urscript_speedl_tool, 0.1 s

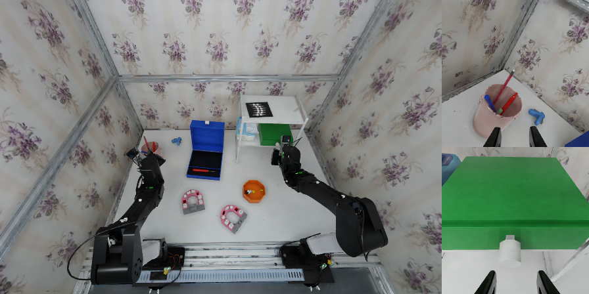R 300 698 552, 6 40 92, 100 -2 -6, 38. L -327 661 496, -46 17 87, 75 -45 49, 26. Camera 882, 1 77 63, 100 -1 0

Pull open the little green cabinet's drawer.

speedl(in_tool([0.001, 0.001, 0.028, -0.05, 0.00, 0.00]), a=5) # right
rq_move(150) # right
speedl(in_tool([-0.058, -0.028, 0.091, 0.00, 0.00, 0.00]), a=5) # left
rq_move(183) # left
